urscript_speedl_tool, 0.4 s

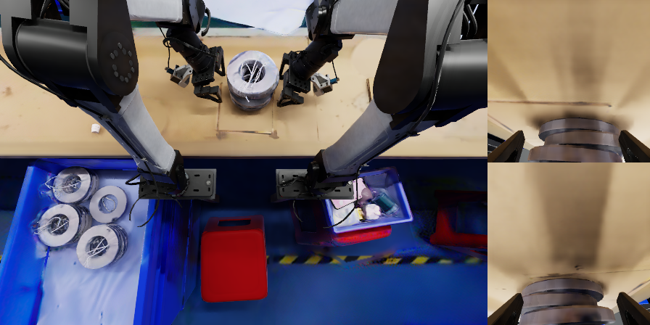R 111 518 348, -39 92 -1, -9 -4 -100, 93. L -71 518 362, 38 92 -8, 8 5 100, 94. Camera 558, 0 97 24, 100 0 0

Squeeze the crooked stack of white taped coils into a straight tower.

speedl(in_tool([0.004, -0.001, -0.002, 0.01, -0.01, 0.02]), a=5) # right
rq_move(0) # right
speedl(in_tool([0.001, 0.001, -0.001, 0.00, 0.00, -0.01]), a=5) # left
rq_move(0) # left
